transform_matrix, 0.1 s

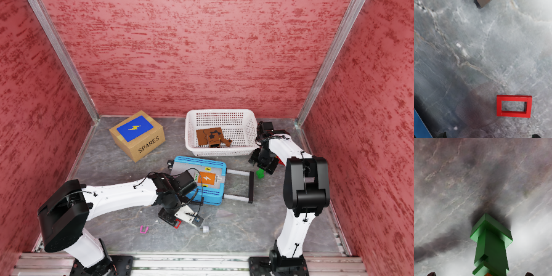R 377 -289 71, 12 -2 -99, -56 -83 -5, 57. L 171 53 61, 5 -13 -99, -86 49 -11, 55. Camera -135 -45 882, 64 -1 -77, 1 -100 1
right matrix: 0.820 -0.558 0.124 0.377 -0.560 -0.828 -0.023 -0.289 0.115 -0.051 -0.992 0.071; gripper: 0.057
left matrix: -0.503 -0.863 0.048 0.171 -0.860 0.494 -0.129 0.053 0.088 -0.106 -0.990 0.061; gripper: 0.055

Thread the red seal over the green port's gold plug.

right matrix: 0.812 -0.572 0.113 0.377 -0.568 -0.820 -0.066 -0.294 0.130 -0.011 -0.991 0.075; gripper: 0.058
left matrix: -0.519 -0.854 0.037 0.166 -0.853 0.514 -0.086 0.049 0.054 -0.076 -0.996 0.068
